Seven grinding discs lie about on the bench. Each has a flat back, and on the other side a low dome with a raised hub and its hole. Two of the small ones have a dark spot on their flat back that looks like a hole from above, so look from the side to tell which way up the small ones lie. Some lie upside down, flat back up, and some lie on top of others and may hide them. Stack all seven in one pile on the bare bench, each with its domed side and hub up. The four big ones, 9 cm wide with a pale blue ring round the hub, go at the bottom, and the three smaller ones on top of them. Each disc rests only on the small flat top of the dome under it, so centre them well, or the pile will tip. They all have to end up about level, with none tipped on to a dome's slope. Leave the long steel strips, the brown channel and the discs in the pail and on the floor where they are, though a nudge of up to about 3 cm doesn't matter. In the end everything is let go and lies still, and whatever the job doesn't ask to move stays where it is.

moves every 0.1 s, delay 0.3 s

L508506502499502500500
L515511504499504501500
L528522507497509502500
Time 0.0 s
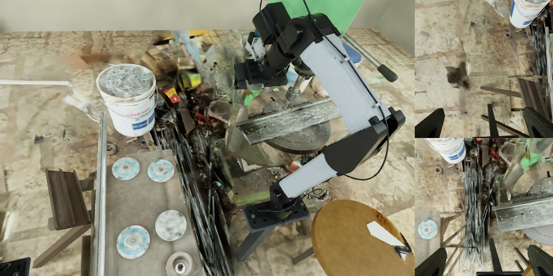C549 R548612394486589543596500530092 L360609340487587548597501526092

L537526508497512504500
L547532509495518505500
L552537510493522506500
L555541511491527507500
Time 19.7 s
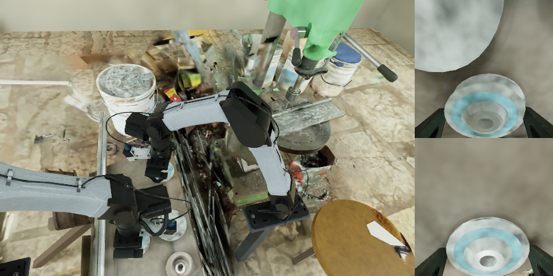C549 R485687365498600500506500600092 L475685307501600501508501400089

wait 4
R501501500500500499485 L500500500500500500514
R501501500500500499485
R501501500500500500491
R501501500500500500491
R501501500500500500492 L501495500
L501491500
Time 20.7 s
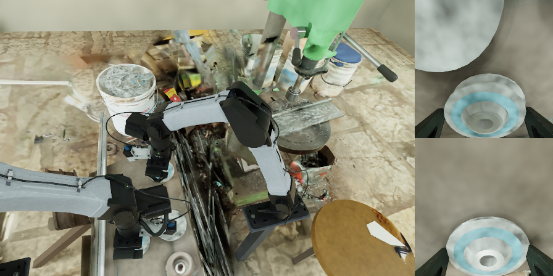C549 R485687365498600500506500600087 L475685307501600501508501400092

L501483500
L502475501
L504460504502499497500
L506448507503498494500
L502430512506492489500
R502501499 L498416516509487485500
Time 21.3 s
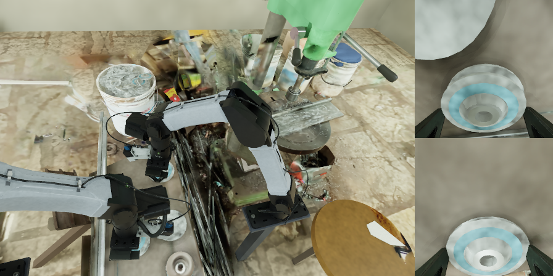C549 R485687365498600500506500600087 L472684305495600498508499400092

L480418525513479482500
L463427535516473481500
R502495499 L440452541516469483500
R502489499 L428476542515467485500
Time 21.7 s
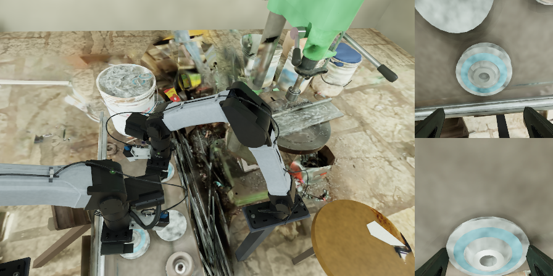C549 R485687365498600500506500600087 L469665307503600504517503402092

R499477495 L425490542514467486500
R497466489501498500490 L424492541514468487500
R486459472502492504490 L430494537513473489500
R473454456503487509490 L436496533512478490500
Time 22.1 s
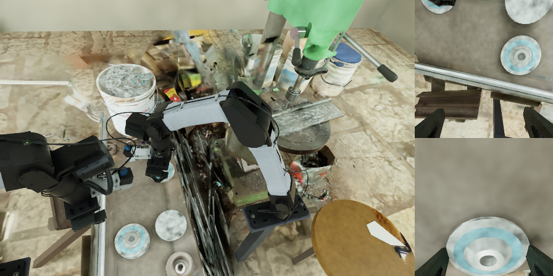C549 R488687364502600499506501600087 L447654320517596523552511415092

R468453441504481511490 L448502526509485494500
R467456434503478512490 L457506520506491496500
R469460433503476511490 L472508512503498497500
R471463433502475510490 L481507507502502497500
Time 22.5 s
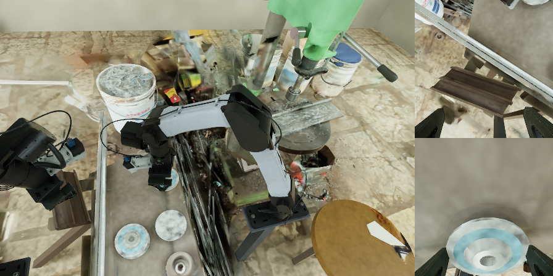C549 R489682350508600498493503600087 L424654332517589542578514439092

R472468438502477510490 L493502502502505498500
R473475442501480510490 L499497500502506498500
R478487453501485508490 L503494500503505498500
R481496461501489506490 L502493500503503498500
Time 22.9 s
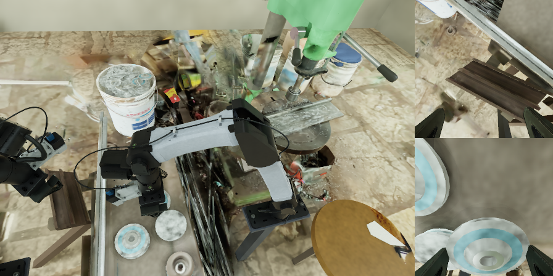C549 R484676326505600500467502594087 L415659336515589543582514444092

R483501472501493504490 L501493500502503498500
R483501479501496505490 L501493500502502498500
R483495488501498506490 L501495500502502498500
R483491494500499507490 L501496500
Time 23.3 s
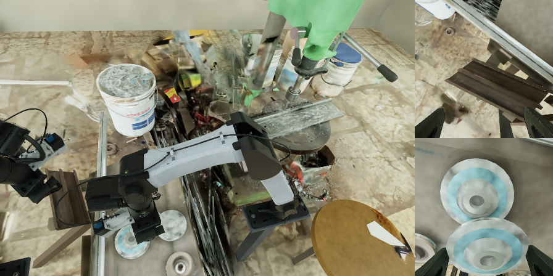C549 R482676311504600500453502588087 L416659336517588544580514442092

R482489496500500507490
R482489497500500507490
R482488497500500507490
R482489497500500507490
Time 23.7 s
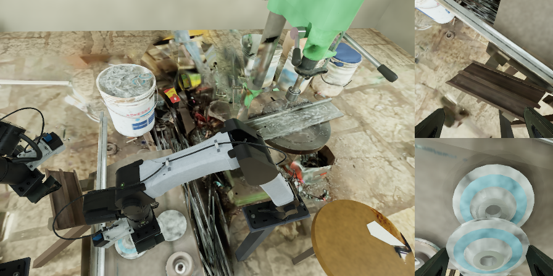C549 R483678309505600501452502587087 L416657336519587545579513441092

R486491498501500506490
R492495499501500503490
R497497499
R498499499
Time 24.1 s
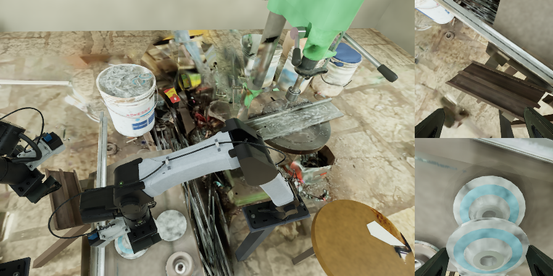C549 R479676309500600500452500588087 L416657336519587545579513440092

hold
hold
hold
hold
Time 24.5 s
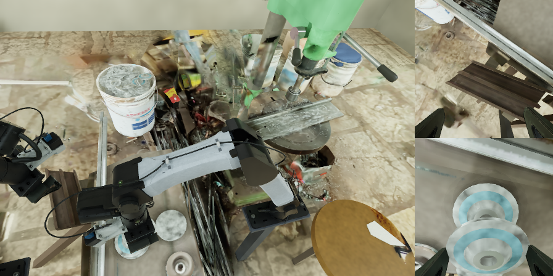C549 R478675308499600501452499587087 L416657336519587545579513440092

hold
R495502496
R489504493501500498490
R488508492
R490511493
R495512497
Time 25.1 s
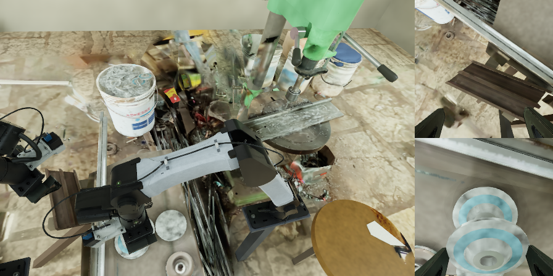C549 R475675307498600501451498587087 L416657336519587545579513440092

R497511499
R500510501
R500509500
R500507500
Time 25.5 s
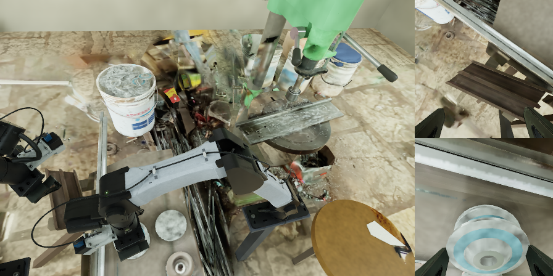C549 R473679305501600502451499587087 L416657336519587545579513440092

R502506501
R503506501
R503506501
R503506501
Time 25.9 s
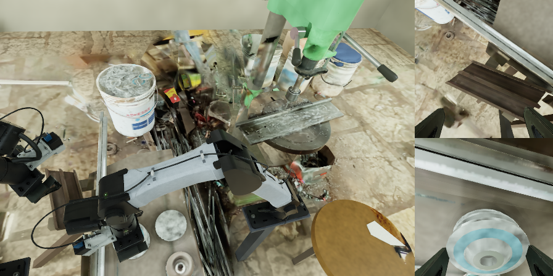C549 R472680305500600502452498587087 L416657336519587545579513440092

R503505501
R503505501
R504505502
R504504501
R503502501
hold
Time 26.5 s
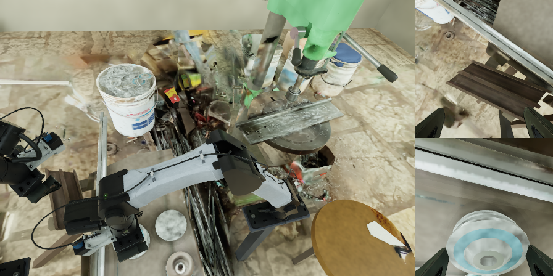C549 R472681305500600502452498587087 L416657336519587545579513440092

hold
hold
R500500500500500500514
R500500500500500500506
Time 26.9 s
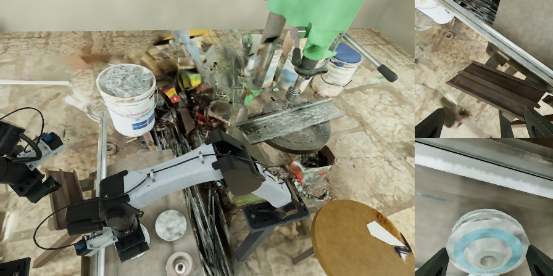C549 R473682305501600502452499587087 L416657336519587545579513440092

R500500500500500500505
hold
R500496500
R500492500
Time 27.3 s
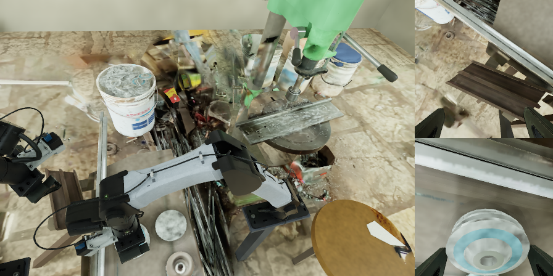C549 R473682305501600502452499587091 L416657336519587545579513440092

R499483500
R499475500
R499465501499499503500
R500460503499498504500
R516461512499494504500
R525458519498491507500
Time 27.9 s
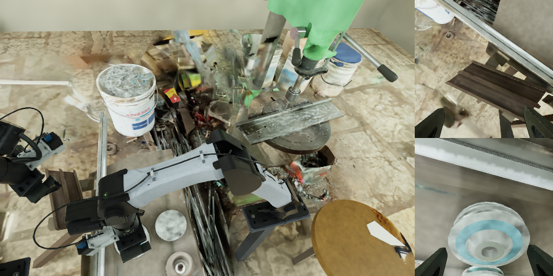C549 R475679306504600503451499587091 L416657336519587545579513440092

R540464526497486507500
R545475533497484507500
R546490533498483504500
R543499530498483503500
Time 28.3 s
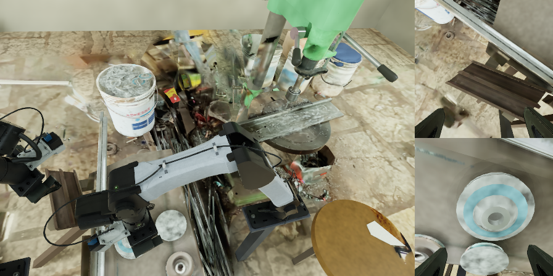C549 R485673309504600503446500584091 L416657336519587545579513440092

R533506523499485503500
R527509519499488503500
R517507514499491503500
R512504511499494503500
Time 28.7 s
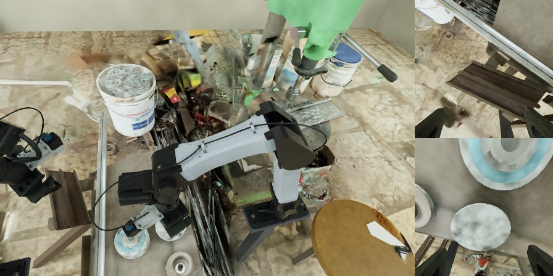C549 R500674320502600502434499576091 L416657336519587545579513440092

R504497507498496503500
R500492505498498503500
R496490503498499504500
R496490502498499504500
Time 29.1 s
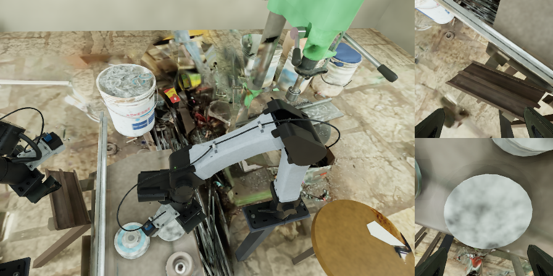C549 R506680323502600502430500571091 L416657336519587545579513440092

R497490502498499504500
R497490502498499504500
R497491501499499503500
R498495500
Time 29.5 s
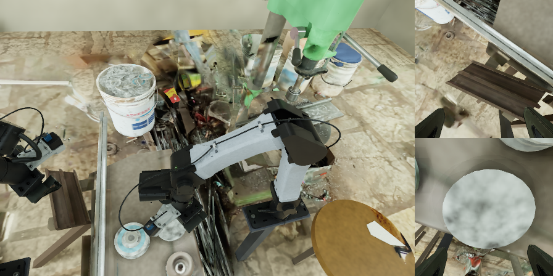C549 R506679323502600502429500570091 L416657336519587545579513440092

hold
hold
hold
R500505499498500500500
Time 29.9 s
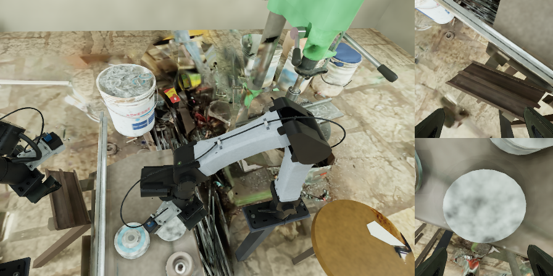C549 R505677324499600501428498570091 L416657336519587545579513440092

R501510498
R502515498
R505518499
R504515499
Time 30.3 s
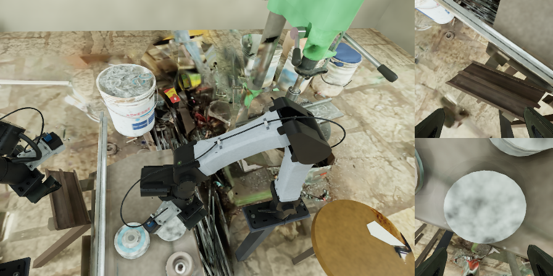C549 R504678323497600500428498570091 L416657336519587545579513440092

R504513499500500497500
R500512495500500496500
R496512490500500496500
R492511487500500496500
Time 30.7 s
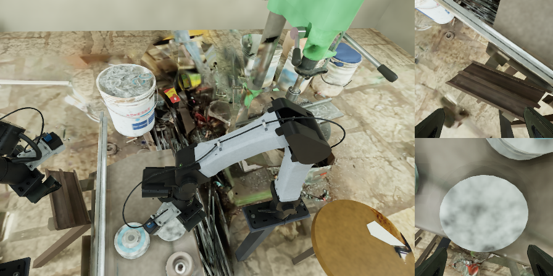C549 R504680323496600499428498570091 L416657336519587545579513440092

R486506484
R486504483
R489504484
R493505488
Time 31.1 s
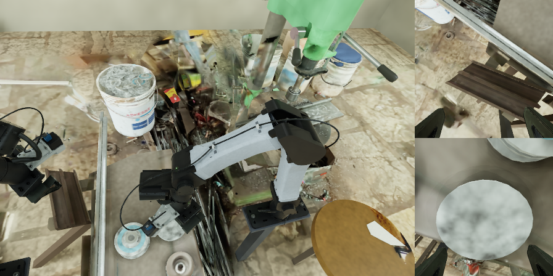C549 R502682322498600499428499570091 L416657336519587545579513440092

R495506490
R498506492
R499506493
R499506494
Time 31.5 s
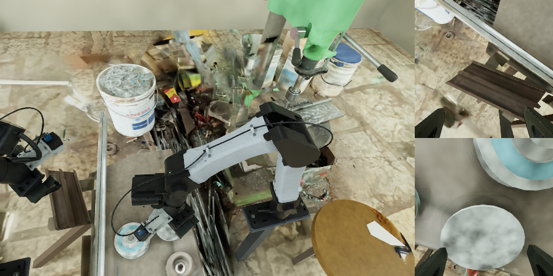C549 R499681319496600498428498570091 L416657336519587545579513440092

R499506494
R500506494
R500505495
R500502497
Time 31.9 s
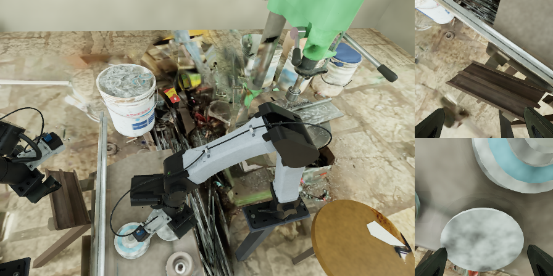C549 R499682318497600499428499570091 L416657336519587545579513440092

hold
hold
hold
hold
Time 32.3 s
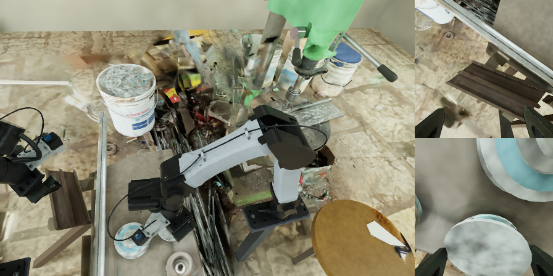C549 R499683317499600499429500570092 L416657336519587545579513440092

R502500498
R504500497
R504500497
R503500499
R503500501
R503500501
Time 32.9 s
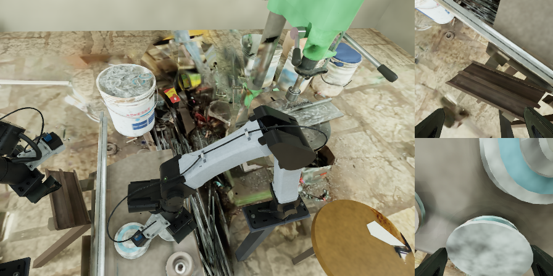C549 R499683316499600499428500570092 L416657336519587545579513440092

R503501501
R503500501
R504501502
R504501502
R504501502
R503500501
R502499501
hold
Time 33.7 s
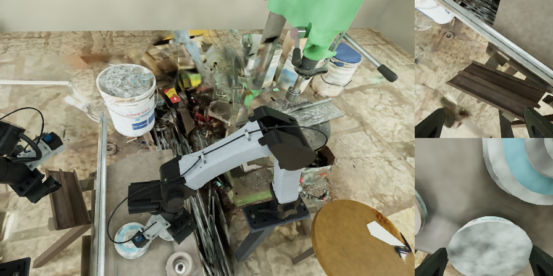C549 R500683316500600499429500570092 L416657336519587545579513440092

hold
R499497500
R499497500
R498497500
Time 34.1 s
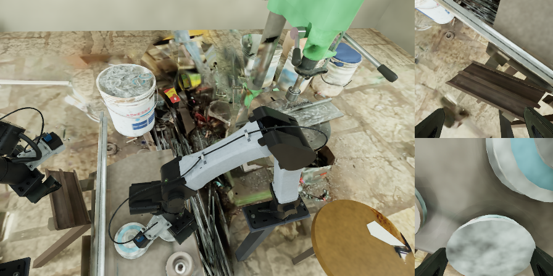C549 R500684316500600499429501570092 L416657336519587545579513440092

R499498500
hold
hold
hold
hold
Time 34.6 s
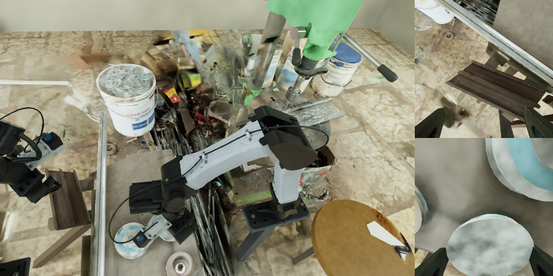C549 R500683316500600499429500570092 L416657336519587545579513440092

R500500501500500500486
R500500501500500500486
R499500500500500500492
R500500500500500500492
R499494500500500500492 L509498495500500497500
R499488500 L518496490499501494500
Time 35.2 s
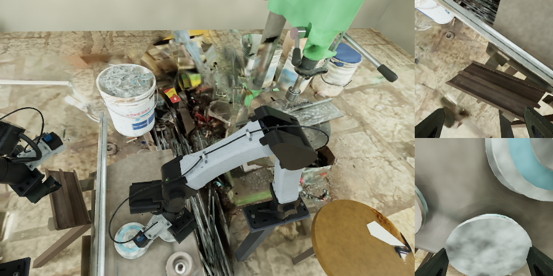C549 R500683316500600499429500570086 L416657336519587545579513440092

R496476500499499507490 L534492481498502484500
R489464498498499515490 L547489473497502475500
R486456497496497527490 L560488465495504463500
R485458496496495535490 L566490458491505456500
R488462496496493539490 L566491454488507452500
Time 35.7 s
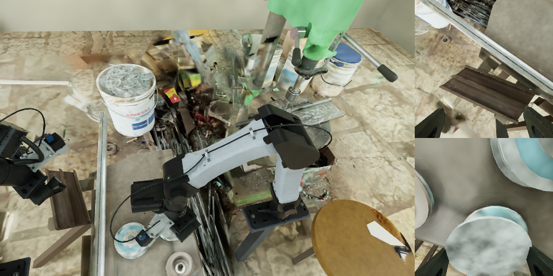C549 R501677316496600498429498570086 L424654333530583547579506439092

R490465495497492540490 L563492452485508452500
R492468495497492541490 L558495452483509455500
R492470494497492541490 L553498454481509459500
R492472494498492540490 L546503459481508467500
